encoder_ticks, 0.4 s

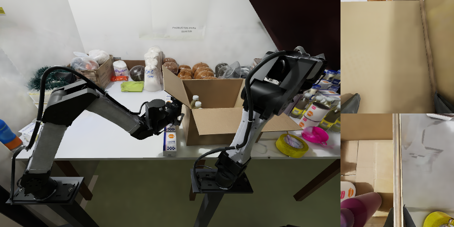R joints -54 92 82 -61 -29 -52, 259 -581 197, 57 1 -82, 1 -100 0, 9. L joints -64 126 72 52 -24 -90, 286 -200 172, 73 -69 -2, 1 -2 100, 92. Camera -271 -99 557, 79 -6 -60, -6 -100 1
1430,3090,2982,1357,1720,1451,9,1315,3477,2864,2636,1772,1019,92

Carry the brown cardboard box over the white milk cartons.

1449,3081,3040,1294,1644,1425,0,1301,3425,2879,2622,1819,1021,92
